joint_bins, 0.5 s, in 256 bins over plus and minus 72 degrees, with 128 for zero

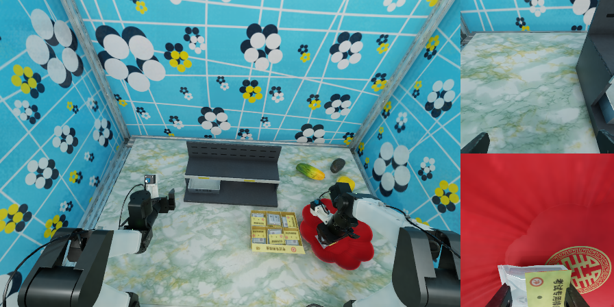R joints -2 94 53 -50 0 -26, 259 -312 24, -2 1 -100, 41 -91 -1, 42. L joints -1 89 22 43 -2 -2, 388 304 82, 92 2 -40, 3 -100 1, 93. Camera -51 45 797, 67 0 -74, 3 -100 3

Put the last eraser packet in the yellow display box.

150 123 147 105 129 110 106 128 128 128 128 128 128 255
